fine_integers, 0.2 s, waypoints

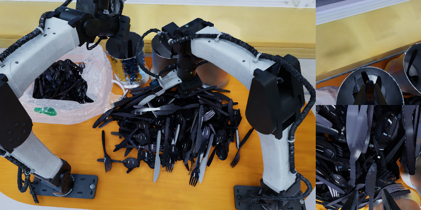R 316 -48 80, -1 -1 -100, 91 41 -1, 32. L 457 154 220, 72 -25 -65, -33 -94 0, 11. Camera -97 -1 711, 48 5 -87, 7 -100 -2
31591,-4809,8038,-17061,-26373,258,3175,45658,15389,21966,26946,-4522,12402,1087

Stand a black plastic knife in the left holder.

31692,-4482,6304,-17097,-26356,122,3276,46516,15167,20273,26431,-4328,13394,818
